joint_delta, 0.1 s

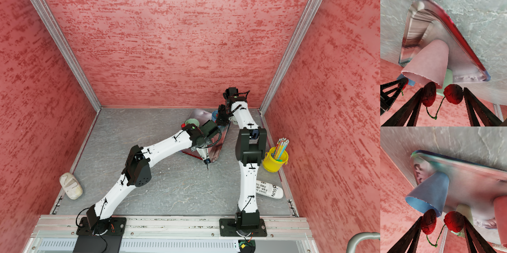R joints 3 133 123 -57 -14 107, 542 -238 125, 37 26 -89, -92 24 -32, 72. L joints -55 142 138 -63 -24 108, 379 -122 122, 53 -6 -85, -30 92 -26, 71. Camera -147 -69 895, 63 0 -77, 1 -100 1

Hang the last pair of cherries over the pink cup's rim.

R501492454552497496489 L502478447557485491489
